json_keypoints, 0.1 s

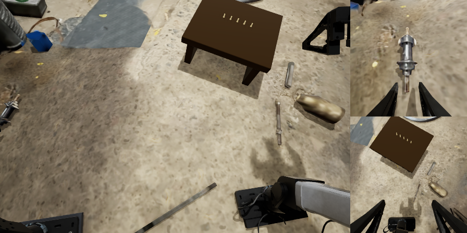R 277 -354 511, 50 -1 -87, -1 -100 1, 95. L 372 615 45, 67 -24 -70, -34 -94 1, 42. Camera 58 -2 745, 38 -12 -92, -14 -99 7
{"right": {"points": [217.7, -353.3, 615.0, 277.9, -297.1, 510.6, 276.9, -411.7, 511.2]}, "left": {"points": [292.4, 644.2, 129.3, 361.9, 585.5, 45.1, 383.0, 644.2, 44.7]}}

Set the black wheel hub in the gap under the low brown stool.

{"left": {"points": [298.4, 643.5, 109.9, 368.4, 586.4, 25.0, 389.0, 645.1, 25.4]}}
